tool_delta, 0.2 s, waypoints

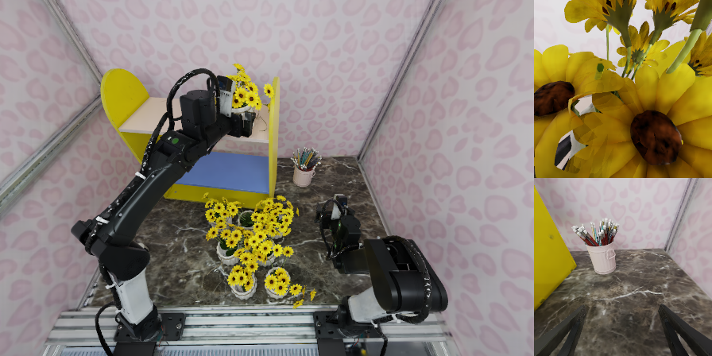R 253 687 421, 1 25 97, 100 1 -1, 94. L -86 344 543, 38 20 90, 92 0 -38, 93. Camera 799, 0 77 64, 100 0 0

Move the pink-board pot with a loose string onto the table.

R500500500500500500501 L498500502500500500501
